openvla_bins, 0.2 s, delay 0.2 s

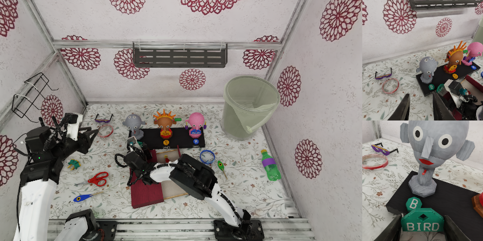R -219 134 943, -27 -50 82, 93 -36 9, 55. L -352 41 719, 36 -45 82, 92 30 -25, 29. Camera 887, 1 -64 -77

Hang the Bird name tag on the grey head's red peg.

125 127 132 131 128 133 117 128 128 128 128 128 128 80
